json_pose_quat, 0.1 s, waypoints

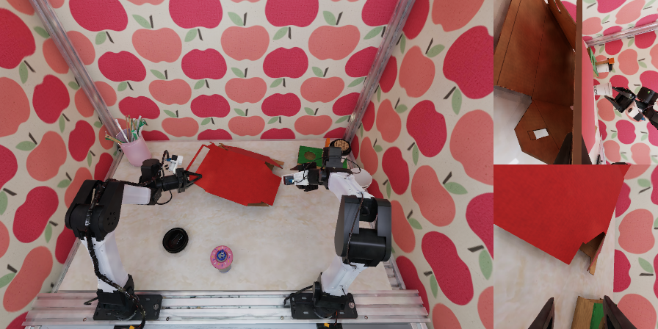R 422 -256 127, 54 54 -65, 73 8 68, 45. L 439 122 107, 41 -88 -24, -16 -32 93, 3. Camera -139 -82 861, 65 1 -76, -1 -100 -2
{"right": {"position": [0.422, -0.256, 0.127], "rotation": [0.064, 0.536, 0.732, 0.416], "gripper": 0.045}, "left": {"position": [0.439, 0.122, 0.107], "rotation": [0.579, 0.784, 0.057, 0.217], "gripper": 0.003}}

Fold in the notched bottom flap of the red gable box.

{"right": {"position": [0.432, -0.255, 0.115], "rotation": [0.073, 0.526, 0.734, 0.423]}, "left": {"position": [0.427, 0.123, 0.101], "rotation": [0.591, 0.786, 0.028, 0.178], "gripper": 0.000}}
